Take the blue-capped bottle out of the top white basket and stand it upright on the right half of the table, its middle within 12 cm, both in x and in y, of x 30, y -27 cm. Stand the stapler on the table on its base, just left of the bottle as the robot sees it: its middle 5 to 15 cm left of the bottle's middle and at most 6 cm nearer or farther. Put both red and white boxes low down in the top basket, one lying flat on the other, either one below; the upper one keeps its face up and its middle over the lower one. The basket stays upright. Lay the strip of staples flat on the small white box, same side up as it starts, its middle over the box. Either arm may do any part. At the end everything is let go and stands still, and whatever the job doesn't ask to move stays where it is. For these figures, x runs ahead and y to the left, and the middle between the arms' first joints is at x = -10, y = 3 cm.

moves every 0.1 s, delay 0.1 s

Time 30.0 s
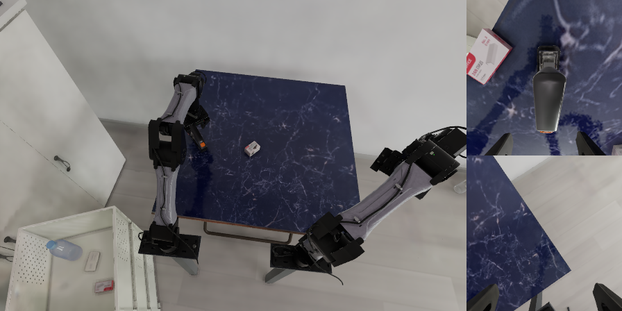C559 R619660334532588536576499435092 L464714407500600498583501556061

L502497499
L501496500
L501496500
L502508499500501499500
L503519497
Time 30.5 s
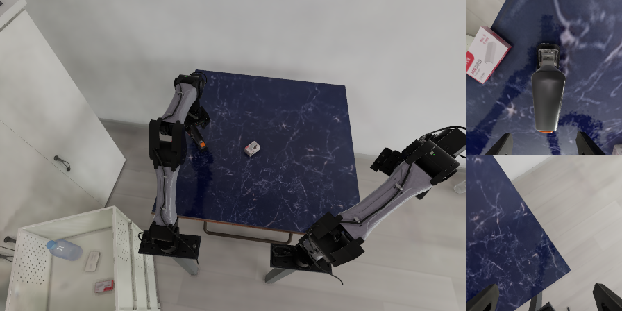C559 R619660334532588536576499435092 L464715407499600498583502556061

L503527498
L503526503503502499500
L502516509506502499500
L502512511506501499500
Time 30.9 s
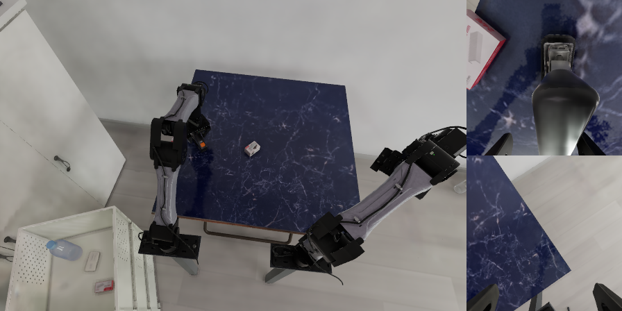C559 R619660334532588536576499435092 L464725403499600492583505555061

L502506510506501499500
L502504509505501499500
L501503506504501499500
L501501505503501499500
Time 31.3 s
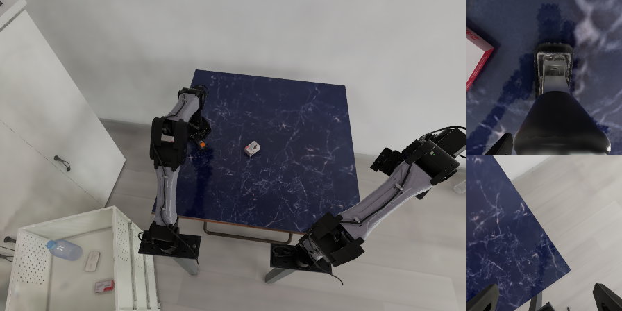C559 R619660334532588536576499435092 L465729405499600495583503555061

L501500504503501499500
L501498504
L501498503502501500492
L501496503502501500492
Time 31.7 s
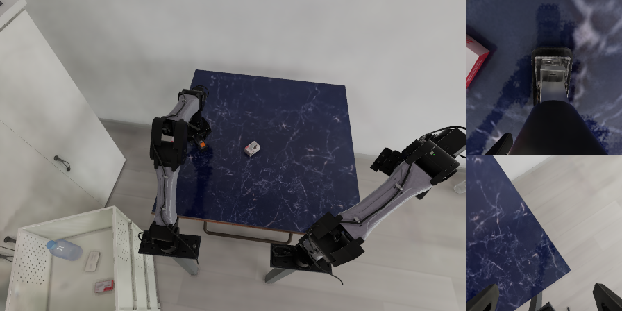C559 R619660334532588536576499435092 L465730405499600496583503555059

L501496503502501500484
L501496503502501499484
L500496503502501499484
L500496502502501500484
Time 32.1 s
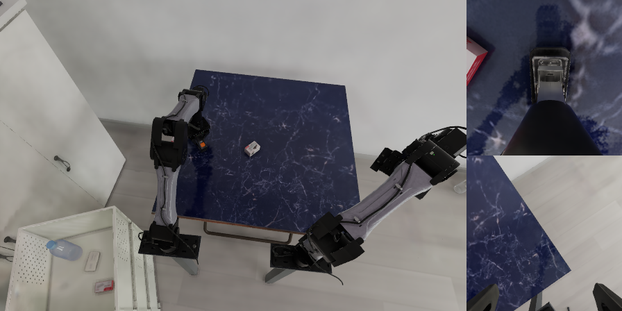C559 R619660334532588536576499435092 L465730406499600497583502555037

L499496501501501500484
L499497500501500500484
L499497500501500500492
L499497500501500500492
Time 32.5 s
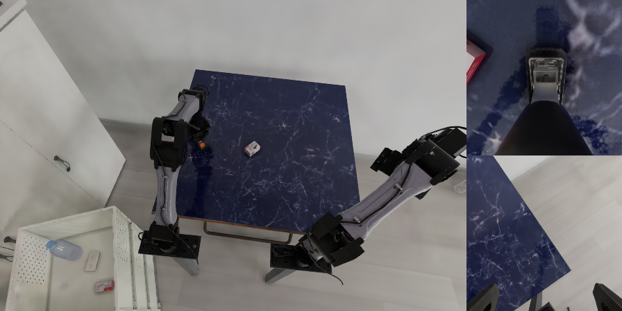C559 R619660334532588536576499435092 L465730406500600497583502555029

L500486500500502500492
L501474500
L511459495501509500490
L521447490501514500490
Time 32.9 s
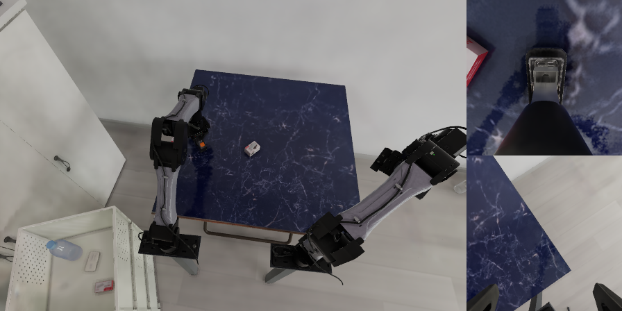C559 R619660334532588536576499435092 L465728406500600498584502554029

L540445477500521500490
L555447467499524500490
L564458459497526501490
L567466457497526501490
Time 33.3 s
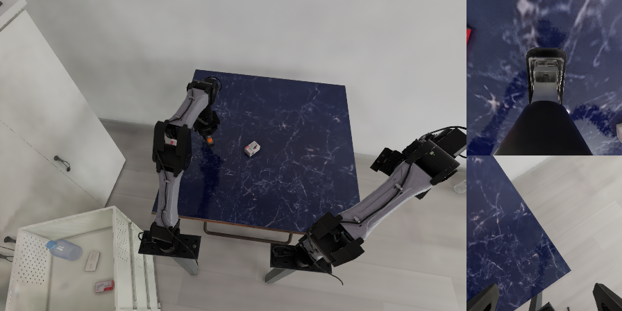C559 R619660334532588536576499435092 L479713401500600501593499536029

L566477458498524501490
L564484459498523501490
L564493460499523500490
L565498462501523500490
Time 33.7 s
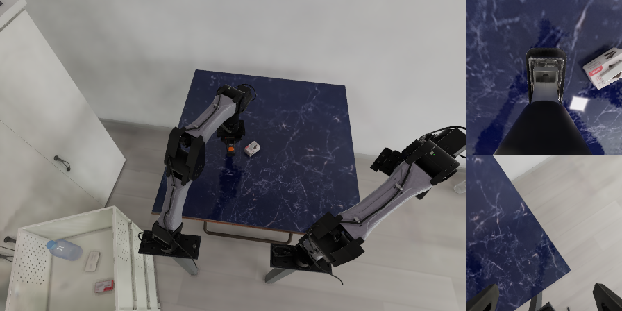C559 R619660334532588536576499435092 L503707387500600500600500508029

L566507464501524499490
L567515467501524499490
L563526474501522499490
L560537480500521500490
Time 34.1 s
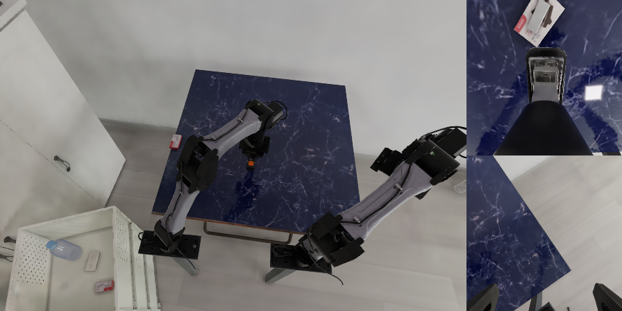C559 R619660334532588536576499435092 L524707373501600501598499480029

L546547489499517502490
L533549495498513503490
L520543502499508502490
L512537505499505501490
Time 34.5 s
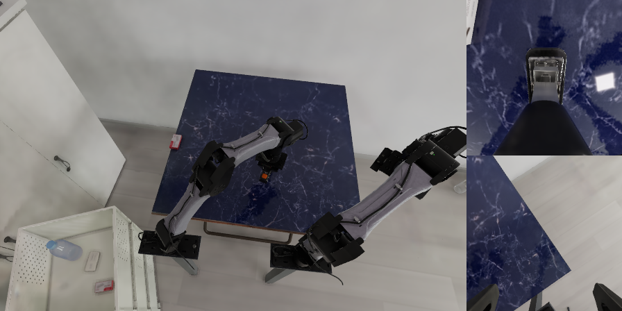C559 R619660334532588536576499435092 L538718365500600500593500462029

L507532506499503501490
L503533504498502503490
L501532503498501503490
L500531502497501504490
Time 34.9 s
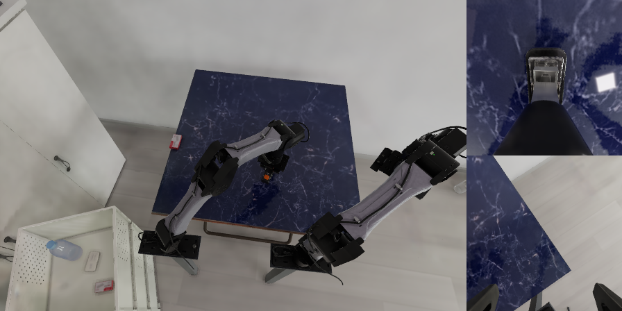C559 R619660334532588536576499435092 L540721367502600501591499460029

L499528501497500504490
L499524502498500503490
L499522502498500503490
L499521501498500503490
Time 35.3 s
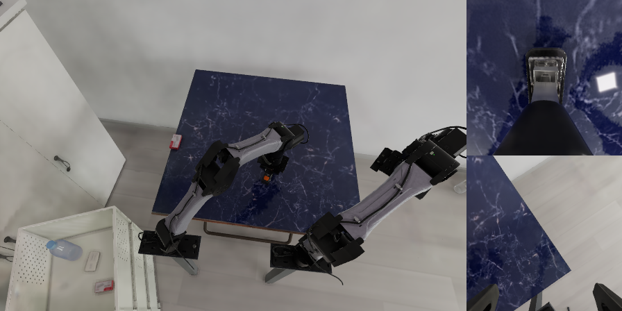C559 R619660334532588536576499435092 L540724367501600501591499459029

L499519501498500503490
L499520501498500503490
L498518501498500503490
L498514500498500503490
